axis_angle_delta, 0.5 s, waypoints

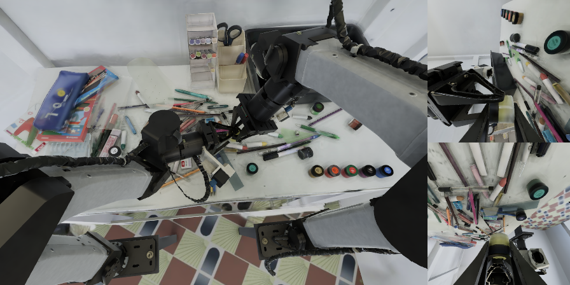R 258 -95 122, -12 43 -89, -96 -27 0, 33. L 256 -81 116, 27 -94 -22, -7 21 -97, 35. Camera 47 -2 564, 39 -7 -92, -10 -99 3

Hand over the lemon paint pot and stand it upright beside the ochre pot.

right position: 0.1 0.0 0.0; rotation: 0.30 0.45 0.84 0.2; gripper: 2.6
left position: -0.5 1.4 0.3; rotation: 0.07 0.73 -0.68 0.3; gripper: 4.7
